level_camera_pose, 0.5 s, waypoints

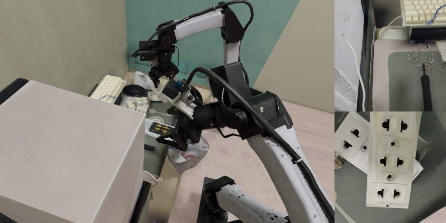R -11 594 747, -3 99 16, 80 -7 60, 77. L 3 407 338, -80 54 25, 29 -1 96, 92. Camera 722, 1 73 69, 100 -1 0
R497648437497599516580493560077 L501602334420554525529499596092

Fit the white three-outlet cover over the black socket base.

R495645442492599515584499554077
